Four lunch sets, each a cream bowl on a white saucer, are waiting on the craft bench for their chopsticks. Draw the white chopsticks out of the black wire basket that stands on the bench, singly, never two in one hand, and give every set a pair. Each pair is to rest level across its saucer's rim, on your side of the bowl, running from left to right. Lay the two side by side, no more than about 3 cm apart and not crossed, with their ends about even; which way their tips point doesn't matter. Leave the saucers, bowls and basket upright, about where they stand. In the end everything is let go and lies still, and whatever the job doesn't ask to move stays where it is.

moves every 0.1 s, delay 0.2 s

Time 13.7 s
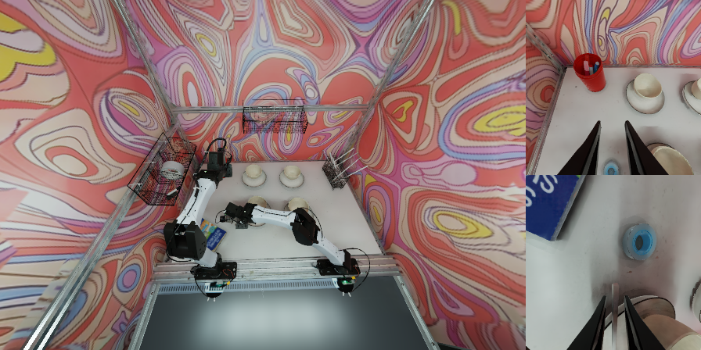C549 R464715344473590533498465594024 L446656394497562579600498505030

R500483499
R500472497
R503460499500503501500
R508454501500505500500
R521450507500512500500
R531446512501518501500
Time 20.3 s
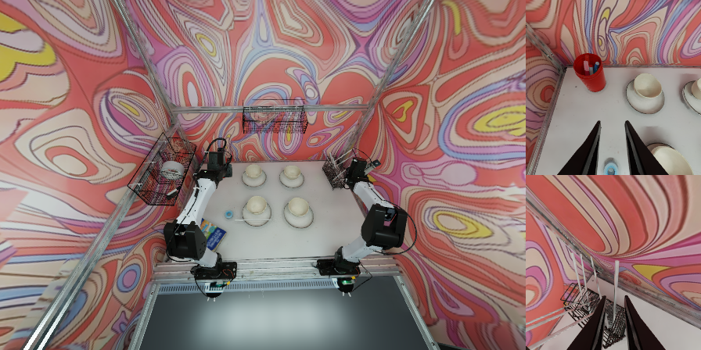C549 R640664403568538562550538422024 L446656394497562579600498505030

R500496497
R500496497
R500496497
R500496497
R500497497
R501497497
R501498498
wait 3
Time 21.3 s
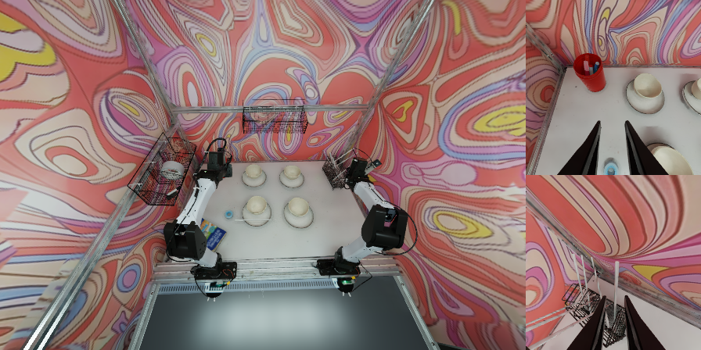C549 R640663402568538563550538422024 L446656394497562579600498505030

R508504505500501500506
R515507511500501500506
R515509512
R515516516
R511518517
R510516518500497501500
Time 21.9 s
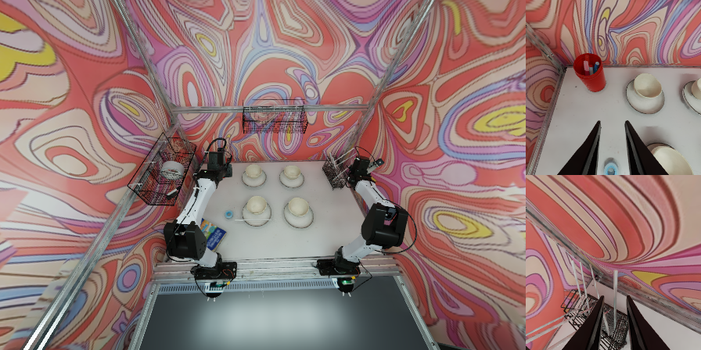C549 R644662404570537561548539421029 L446656394497562579600498505030

R509513517
R507511515
R506511515
R506511514
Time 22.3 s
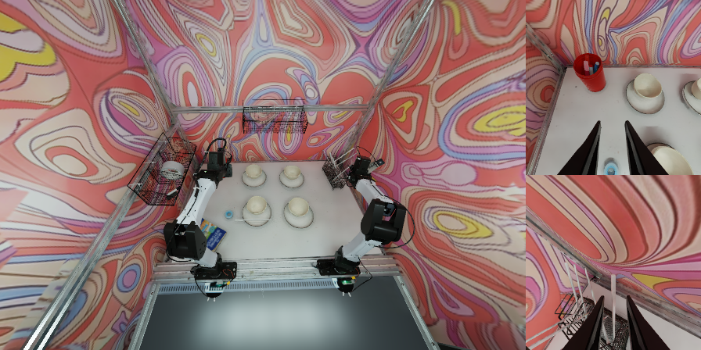C549 R647665406570538561547540421029 L446656394497562579600498505030

R506513514
R506513513
R504512511
R502511509
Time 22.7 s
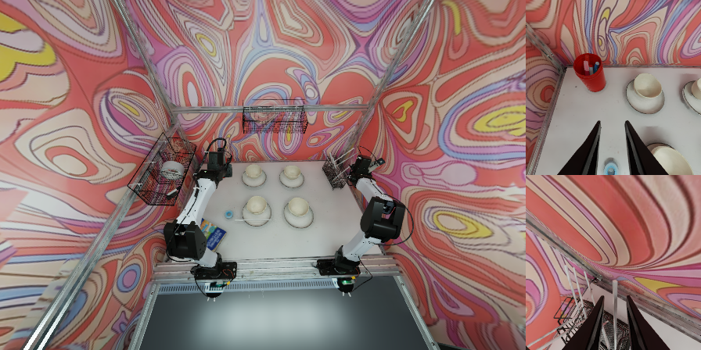C549 R650665409569538561547540422029 L446656394497562579600498505030

R501510508
R501509508
R501509507
R500505504
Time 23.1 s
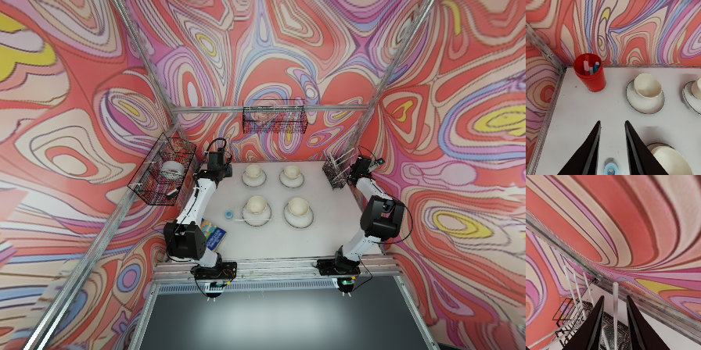C549 R650667410569538562548540422029 L446656394497562579600498505030

R500501503
R500500502
R500501502
R500502502
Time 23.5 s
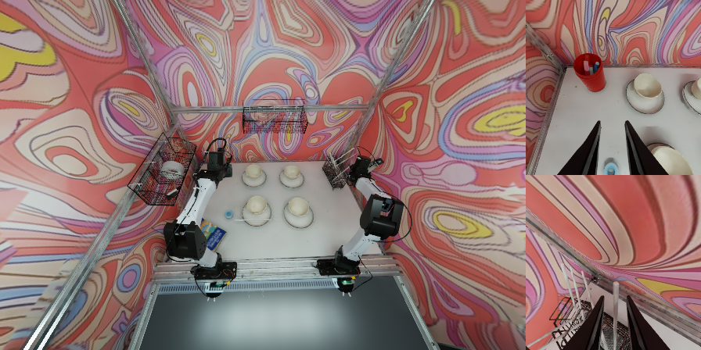C549 R650668411568538562549539422029 L446656394497562579600498505030

R500502502
R500502501
R500502501
R500502501
R500502501
R500502501
R500502501500500500471
R500502501500500501471
R500502501500500501488
R500503501
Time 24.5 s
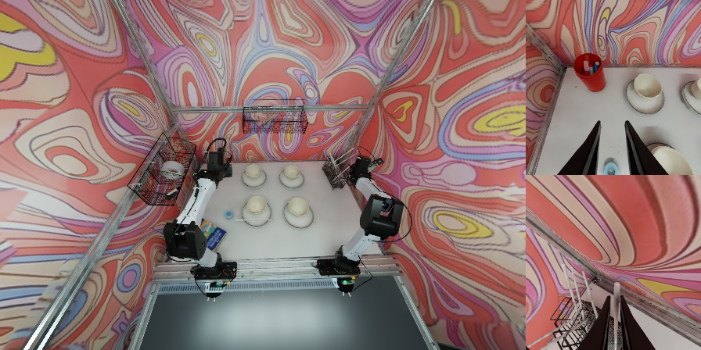C549 R650668411568538563549540422000 L446656394497562579600498505030

R500503501
R500503500
R501493500500500500500
R502482501501500499500
R502466500502500496500
R500457497503500495500
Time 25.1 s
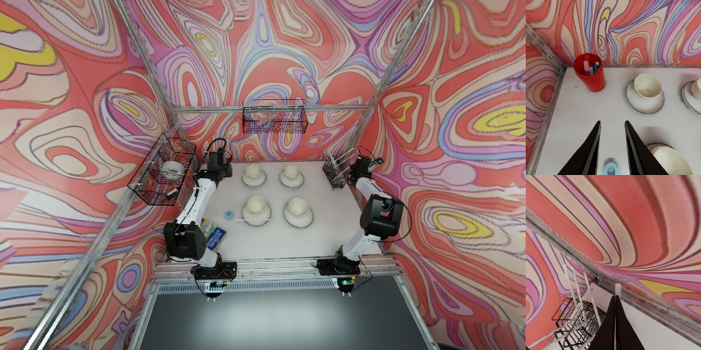C549 R650665412568536563549541423000 L446656394497562579600498505030

R498451493503500493500
R496444489503500492500
R493437486505501492500
R491435485505501492500
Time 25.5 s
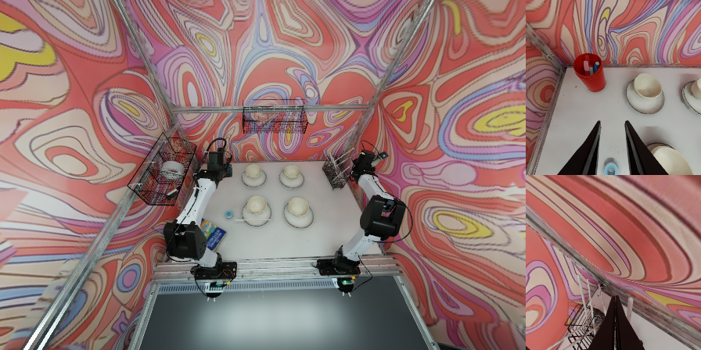C549 R651655413569531565552542425000 L446656394497562579600498505030

R486438484505501492500
R480443485504500493500
R472448485504498495500
R466451486504498497500
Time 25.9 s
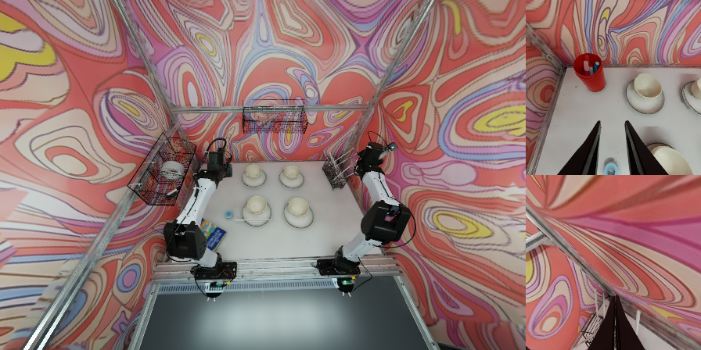C549 R649633411571518568556543429000 L446656394497562579600498505030

R450465491504495503500
R436479496503492508500
R428505502500490514500
R427523504497490519500
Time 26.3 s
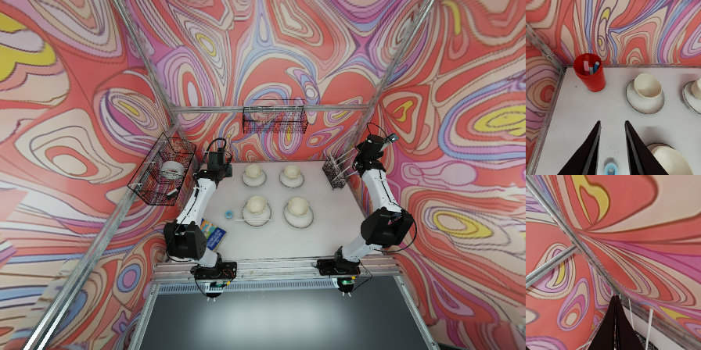C549 R634619410567513574561548437000 L446656394497562579600498505030

R430538504494491521500
R432544503493493522500
R433551501491494521500
R434556500489495521500
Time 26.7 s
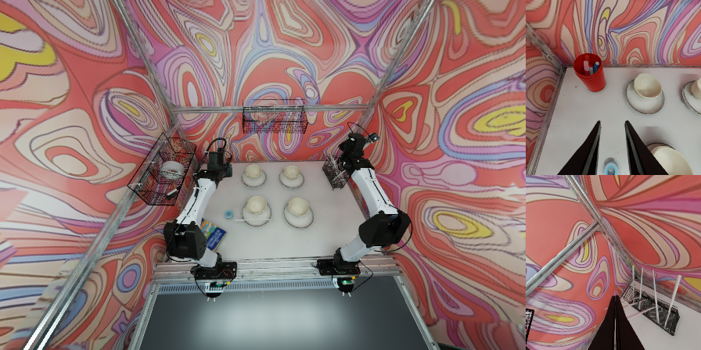C549 R609625413552524582561557445000 L446656394497562579600498505030

R434559498488496520500
R434559495487498520500
R433557494488499520500
R433554494488499520500
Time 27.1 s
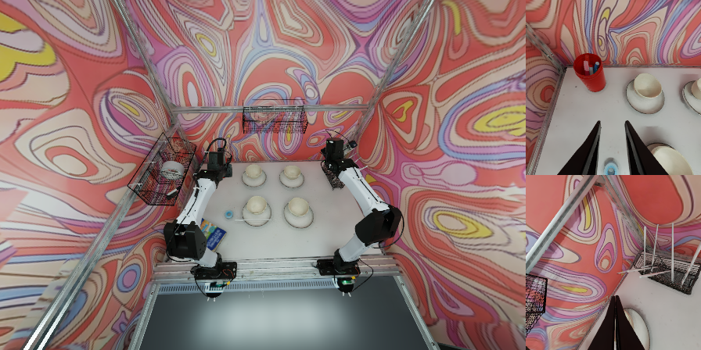C549 R589638414540539583555563445000 L446656394497562579600498505030

R433552495489500520500
R432550496489500520500
R430550495488501519500
R430551493488501519500
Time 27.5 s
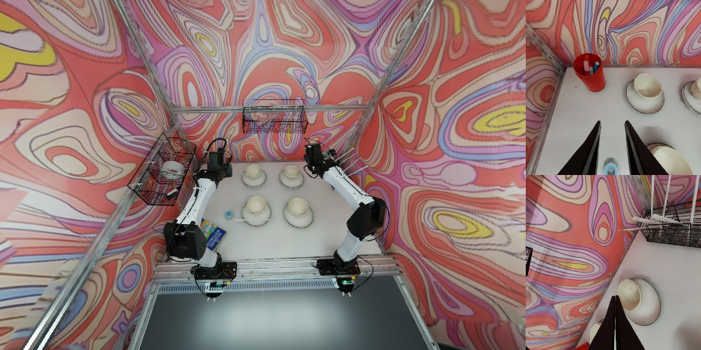C549 R564654415525555580544567440000 L446656394497562579600498505030

R431552493488501519500
R433554493488502519500
R436554495488502519500
R437554496489502519500
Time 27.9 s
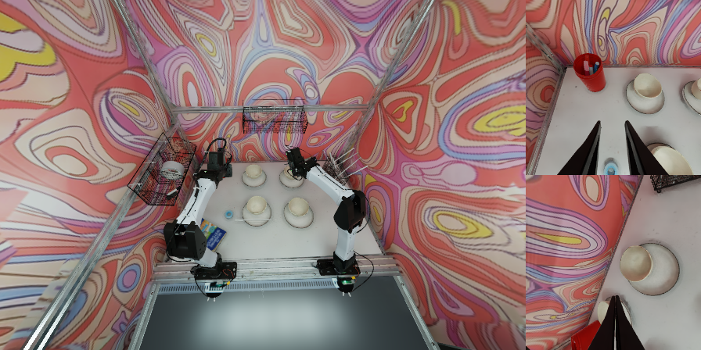C549 R543666415514564576534569436000 L446656394497562579600498505030

R442554495489502518500
R445552496490502517500
R451549497492502515500
R456547498493501514500
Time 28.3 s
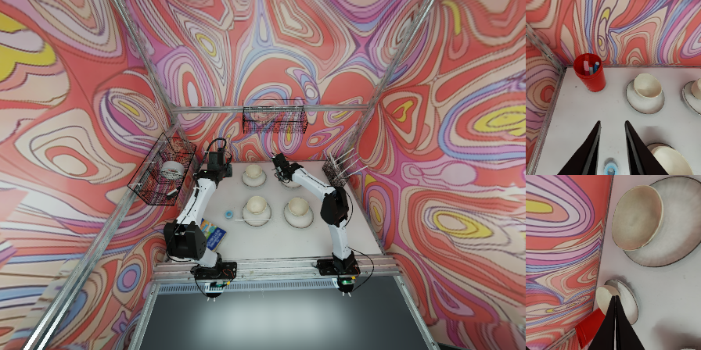C549 R522684416500573568520567429000 L446656394497562579600498505030

R465545499494501511500
R471543501495501509500
R481539506497501506500
R487536509498501504500
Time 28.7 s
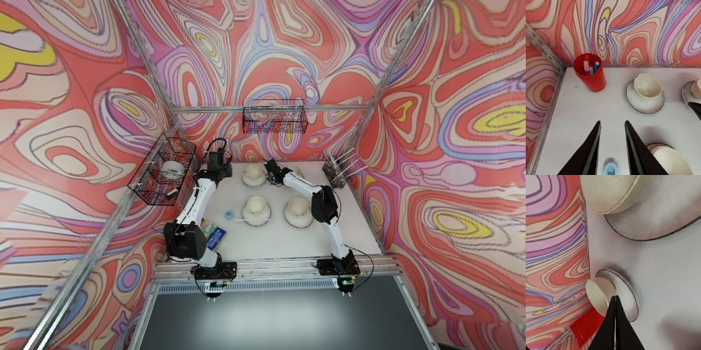C549 R511696416492576564513565425000 L446656394497562579600498505030

R492531511
R496527513
R499521511
R501518508
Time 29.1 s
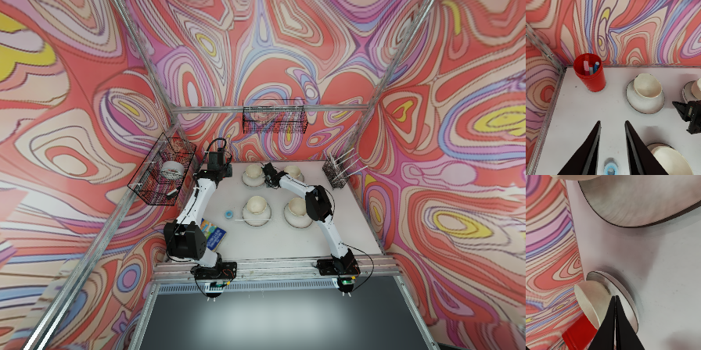C549 R506707420488576564510565424000 L446656394497562579600498505030

R503514504
R502512501498500498500
R502512498497500498500
R502512498497500498500
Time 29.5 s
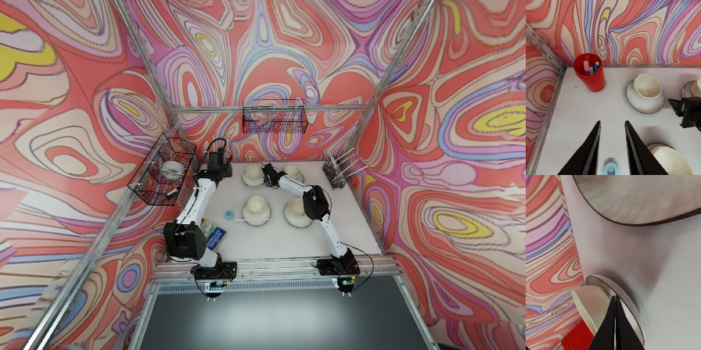C549 R506709423488576564508565425000 L446656394497562579600498505030

R503513497497500497500
R503513496497500497500
R504513496497500497500
R504513496497500497500
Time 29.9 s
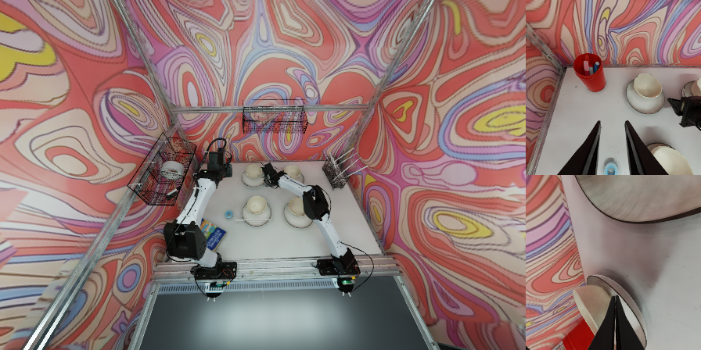C549 R505709423487575565508566425000 L446656394497562579600498505030

R504513496497500497500
R504513496497500497500
R504513496497500497500
R504512496497500497500
R503510496497500497500
R503507496498500498500
R503505496
R503503497
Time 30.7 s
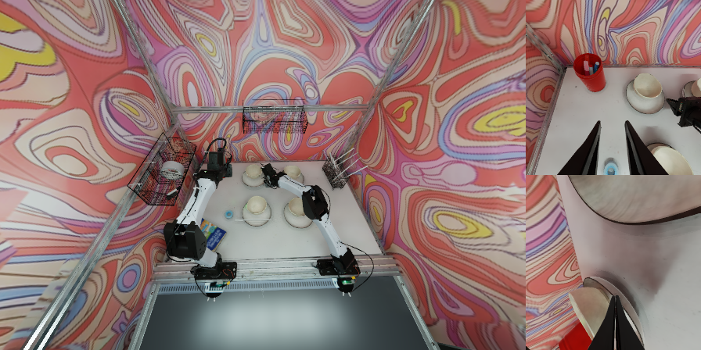C549 R506711423488576564509565424000 L446656394497562579600498505030

R503503497
R503503497
R503503497
R503503497
R503503497
R503503497
R503503497
R502502497
hold
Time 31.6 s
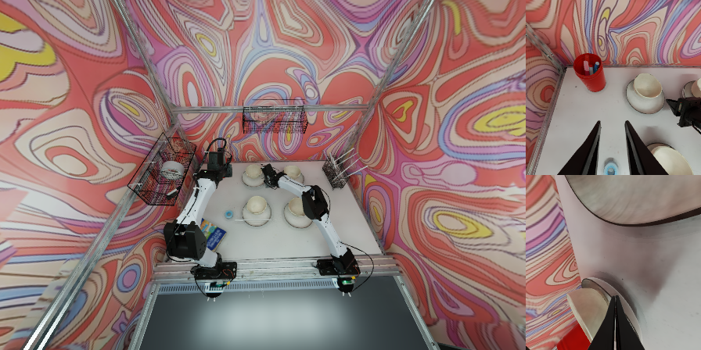C549 R506712423488577563510564424000 L446656394497562579600498505030

R500498500
R500497500
R500497500
R500496500
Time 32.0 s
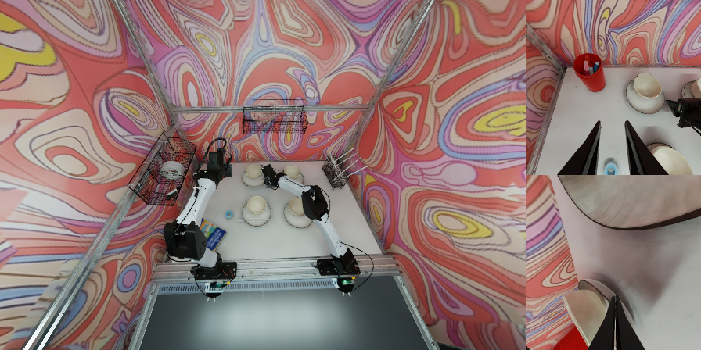C549 R506713422489577562510563423000 L446656394497562579600498505030

R500496500
R500496500
R500496500
R500494500500500500524
R500491499500500500524
R499480494501500500517
R499469490
R504455488502501500500
R510441488503502499500
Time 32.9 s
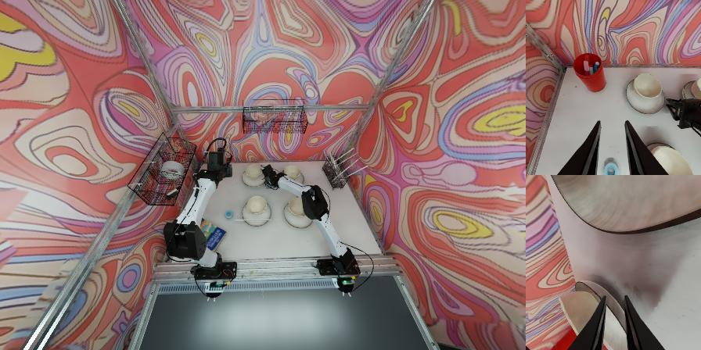C549 R507714421490579560511561422023 L446656394497562579600498505030

R524432489504503495500
R538432488504504490500
R556438488504505485500
R570446486502506481500
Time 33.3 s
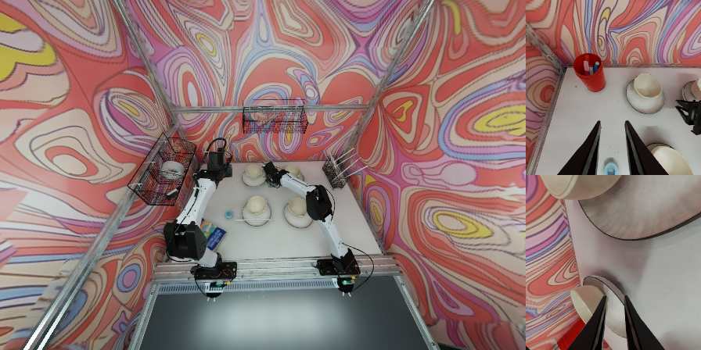C549 R511703418493580560512561421023 L446656394497562579600498505030

R582455487501506478500
R585459489501506477500
R583463487501505477500
R581463487502504477500
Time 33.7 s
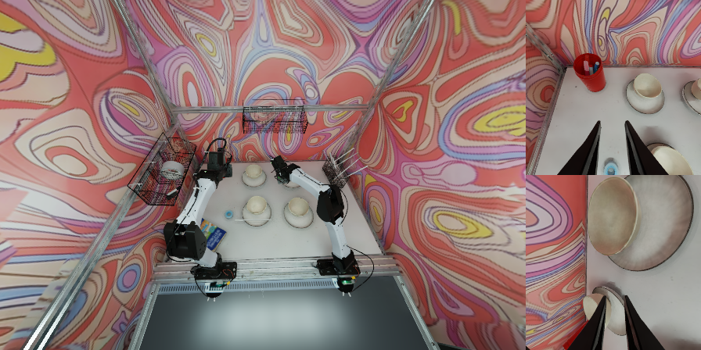C549 R531690415509579561518559421023 L446656394497562579600498505030

R580464486502503478500
R581463487502503478500
R580462488503503478500
R579461490503503478500
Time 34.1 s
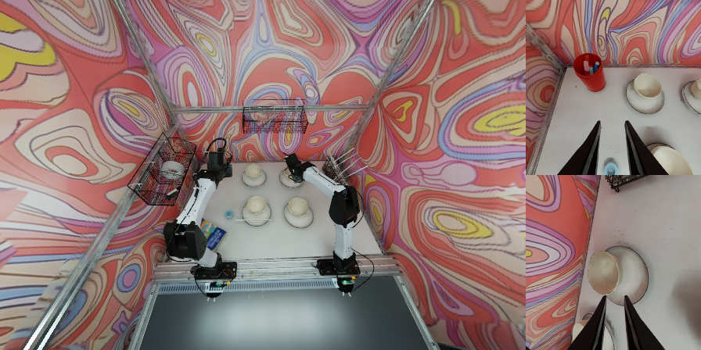C549 R560683411531576558528551419023 L446656394497562579600498505030

R578461490504503478500
R577459492505504478500
R577460492505504478500
R575459493505505478500
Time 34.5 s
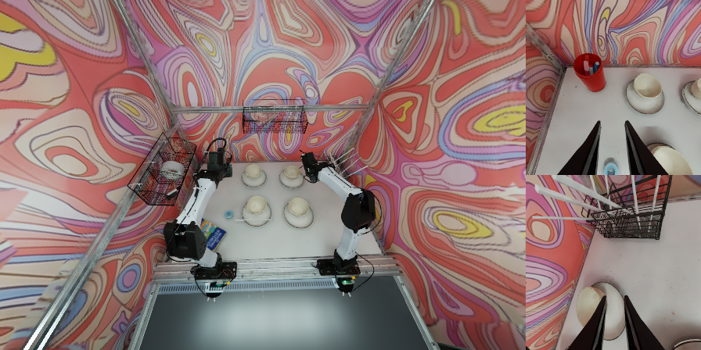C549 R586677407548569555534543416023 L446656394497562579600498505030

R571461494504505479500
R568462496504506480500
R562466498504506482500
R558469498504506483500
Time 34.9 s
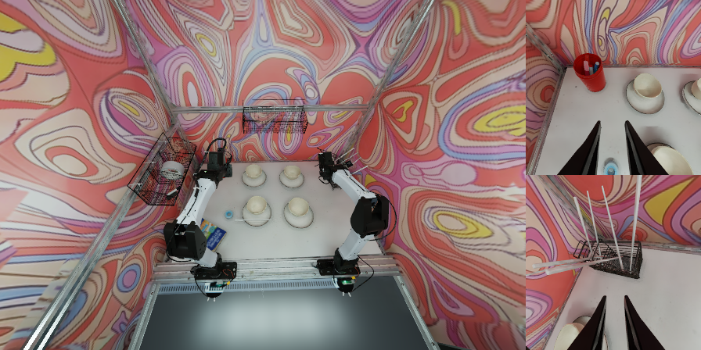C549 R608672404562560551536536414023 L446656394497562579600498505030

R552472500504506485500
R548473501505505487500
R542476504505504489500
R537482506505504491500
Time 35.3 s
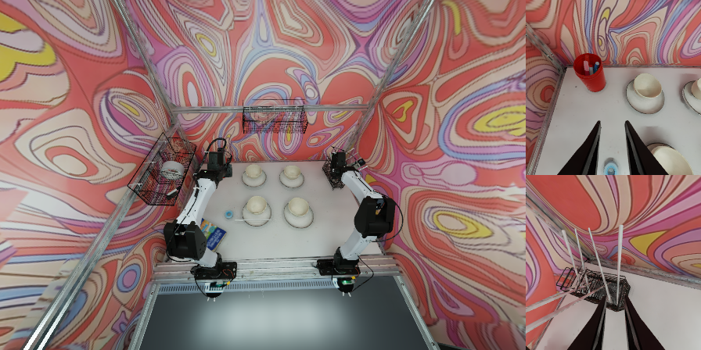C549 R627669404573551545535528411023 L446656394497562579600498505030

R529488509505503493500
R524494512504502495500
R514496511504501497500
R507493509504500498500
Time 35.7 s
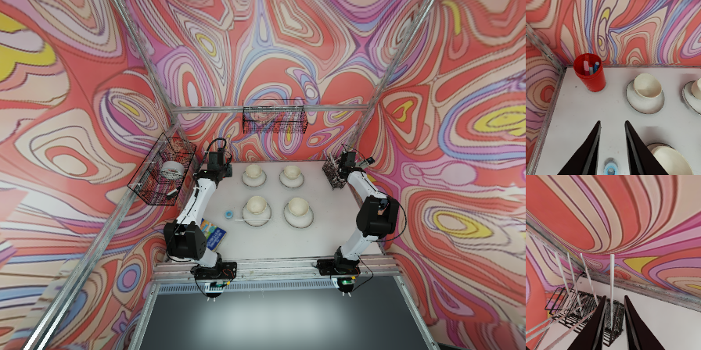C549 R640667404579545542534526410023 L446656394497562579600498505030

R502488508506499498500
R500487507506500499500
R499488507506500499500
R499489506506500499500
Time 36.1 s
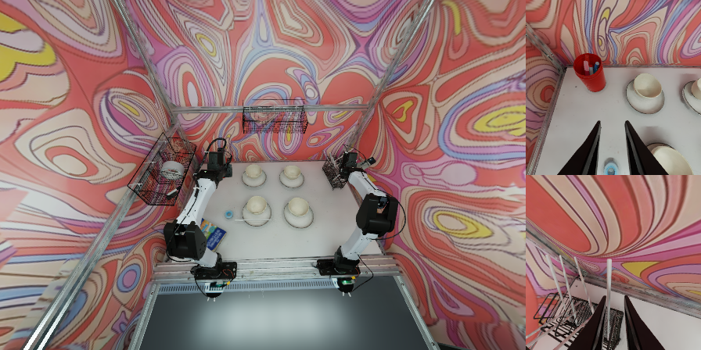C549 R642668405579544541534524409023 L446656394497562579600498505030

R500489506506500499500
R500489506506500499500
R500490506506500500500
R500490505505500500500
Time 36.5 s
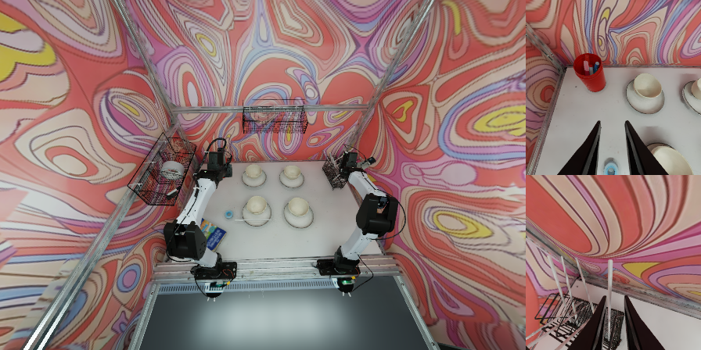C549 R642667405579544542534525409023 L446656394497562579600498505030

R499490505505500500500
R499491505505500500500
R499491505505500500500
R499491505505500500500
R499490505505500500500
R499490505505500500500
R500491505505500500500
R500491505505500500500
R508495510505500500507
R514499514505500500507
R514500515505500500500
R514499516505499500500
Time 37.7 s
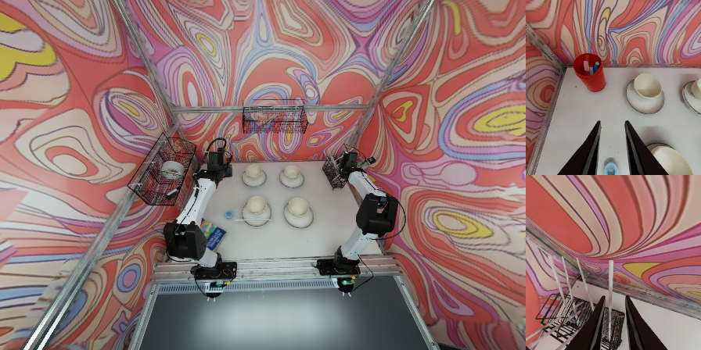C549 R643668406579544542534525409028 L446656394497562579600498505030

R512494516506499499500
R511490517507499499500
R511490516507499499500
R509491515507499499500
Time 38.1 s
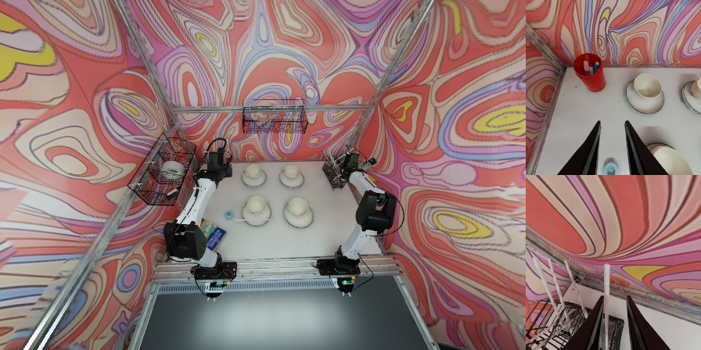C549 R648672408580545541533524409030 L446656394497562579600498505030

R508491514506499499500
R507491514506499499500
R507490513506499500500
R506489512506499500500
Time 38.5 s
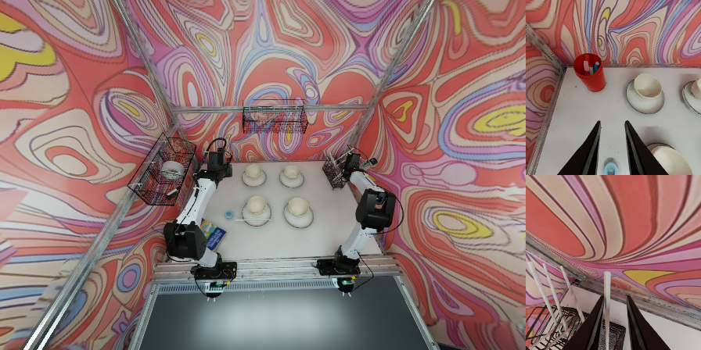C549 R650674410580544541533525409030 L446656394497562579600498505030

R505489511506499499500
R503489510506499499500
R502489509505499499500
R502490509505499499500
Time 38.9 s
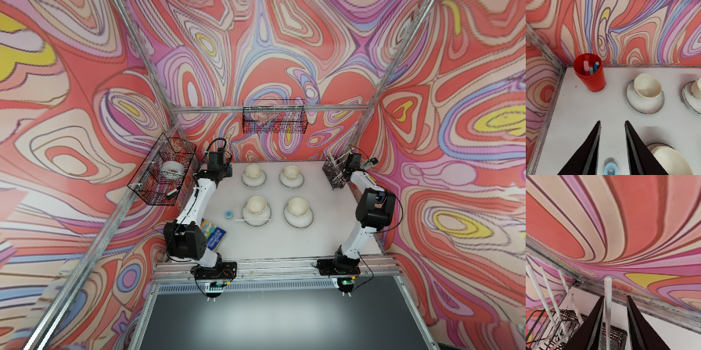C549 R651674411579544542534526409030 L446656394497562579600498505030

R502491508505499500500
R502490508505500500500
R502490508505500500500
R501490508505500500500
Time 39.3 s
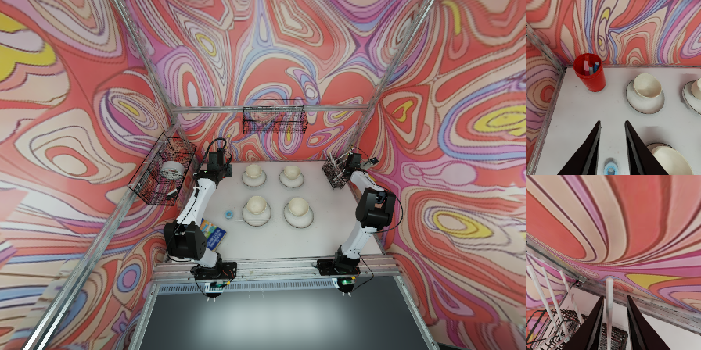C549 R651674411579544542534526409030 L446656394497562579600498505030

R501490507505500500500
R501490507505500500500
R501490507505500500500
R501490507505500500500
R501490507505500500500
R501490507505500500500
R501492506504500500500
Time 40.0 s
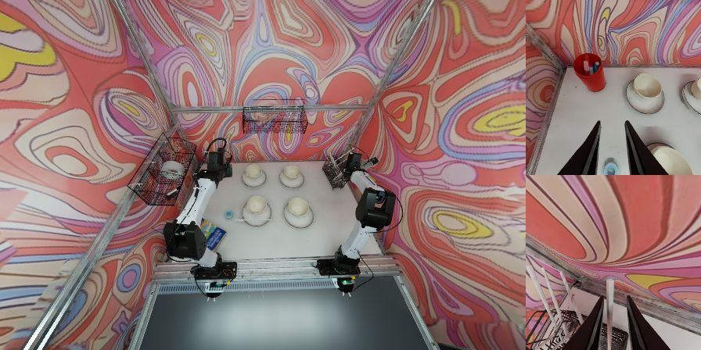C549 R652673411579544542534526410030 L446656394497562579600498505030

R501494504503500500500
R500498502
hold
hold
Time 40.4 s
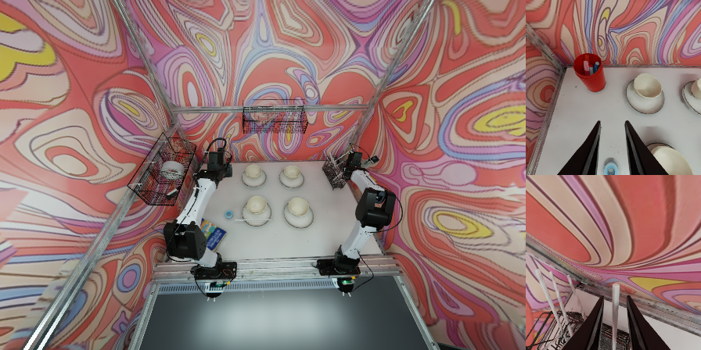C549 R652671412579543543534528410030 L446656394497562579600498505030

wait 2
R500499501502500500470
R500500501501500500470
R500500500501500500488
R500501500500500500494
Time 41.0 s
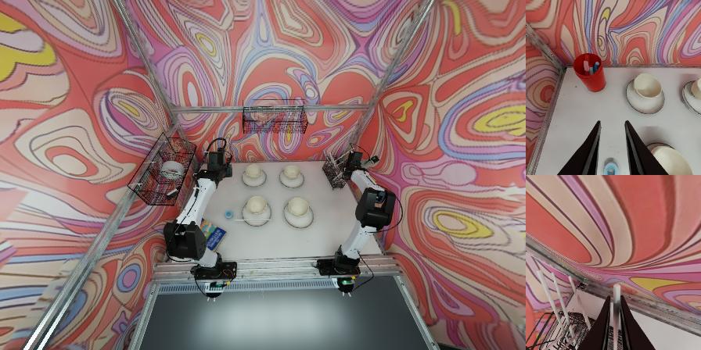C549 R652671413579542544534529411007 L446656394497562579600498505030

R500501500500500500494
R500501500500500500494
R501491499501500499494
R503480498502501498494
R504463496505502497494
R505448493507503496494
R505440486507504495494
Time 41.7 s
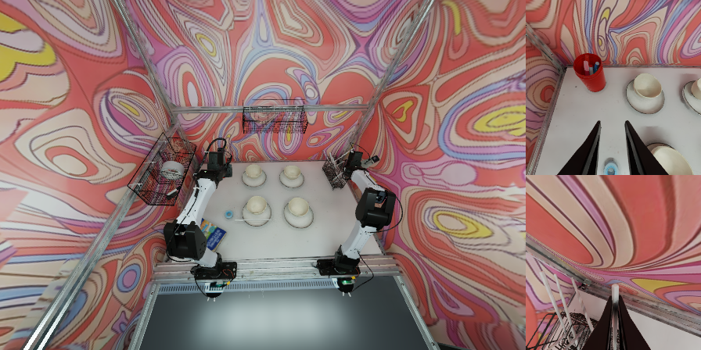C549 R652668414580540545534531411007 L446656394497562579600498505030

R505433478508505495494
R504429472508506494494
R503427469509506494494
R500431466508506495494
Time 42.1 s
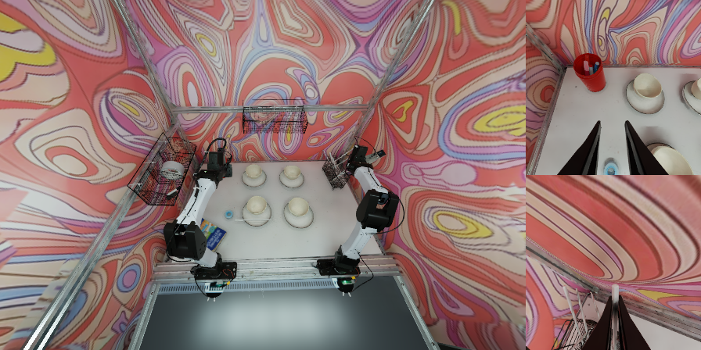C549 R653655413581535546534537413007 L446656394497562579600498505030

R498436464507506496494
R495438460507506497494
R492439457508505498494
R481443447508503502494
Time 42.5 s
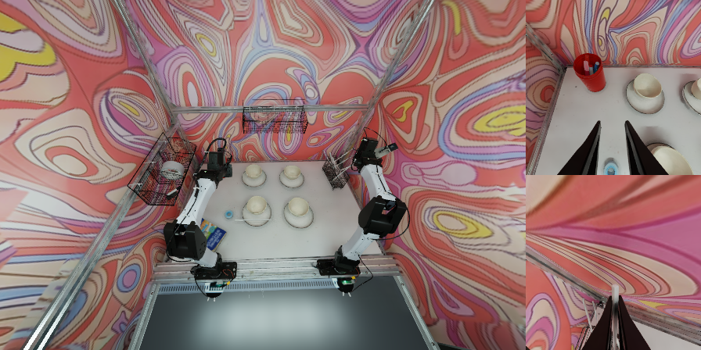C549 R654634406585526546531545416007 L446656394497562579600498505030

R471447439508500506494
R456476440503495513494
R445505447498490519494
R442539457490487524494
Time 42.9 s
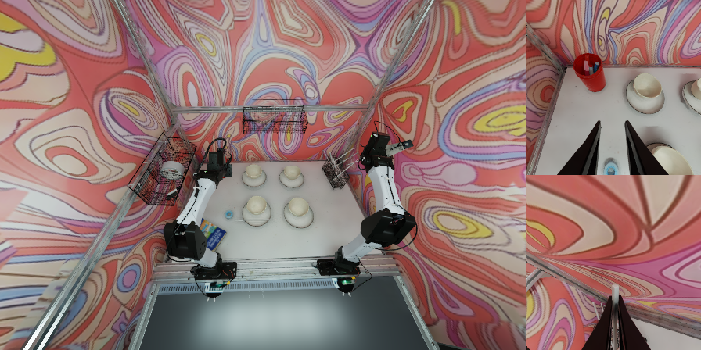C549 R648617391584524548529555421007 L446656394497562579600498505030

R444566465484487527494
R446581465479488528494
R446582462478490528494
R445575456481492528494
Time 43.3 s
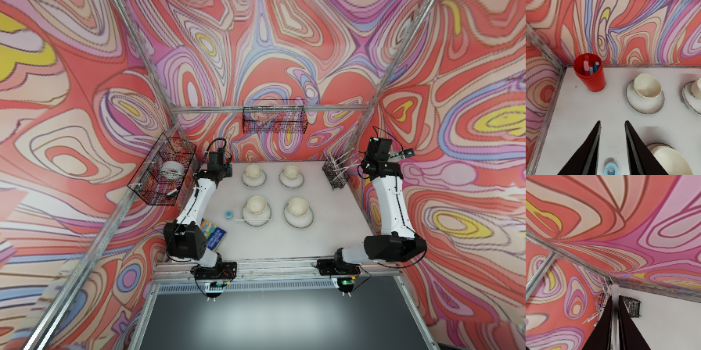C549 R631627381570545556527556422007 L446656394497562579600498505030

R444568452483495527494
R443565449483497525494
R443565449482498523494
R445566449482499522494
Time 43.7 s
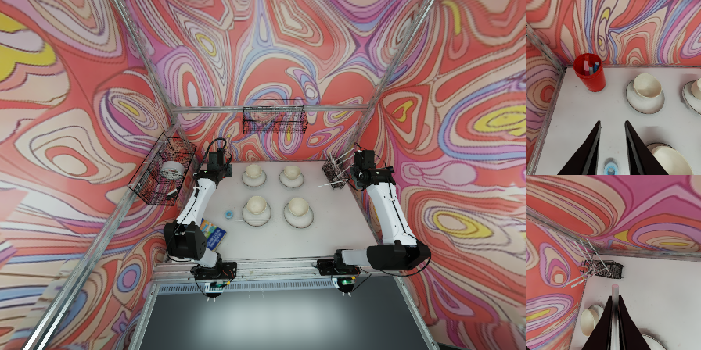C549 R614648370550570551520548415007 L446656394497562579600498505030

R448567449481500521494
R451565451482501520494
R453564454483501518494
R457562457485502516494
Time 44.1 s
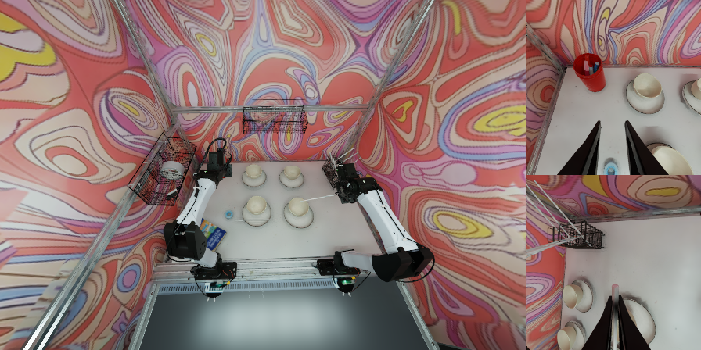C549 R597668359532586539515537408007 L446656394497562579600498505030

R461559461486502515494
R467553468489503513494
R471550473491503512494
R478547479493503509494
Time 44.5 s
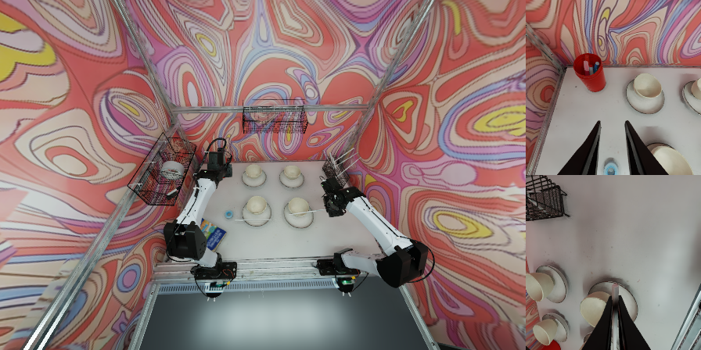C549 R584688348518595525511523403007 L446656394497562579600498505030

R483545484494502507494
R489540494496501505494
R494536502497501503494
R497531507
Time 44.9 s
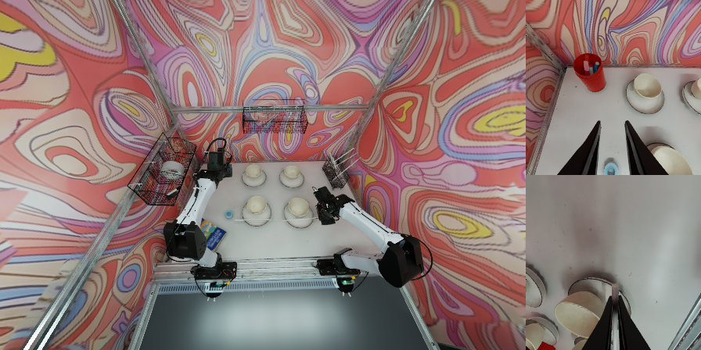C549 R578701344511597520507519402007 L446656394497562579600498505030

R500527509
R502521506
R503517502
R503512497497498499494
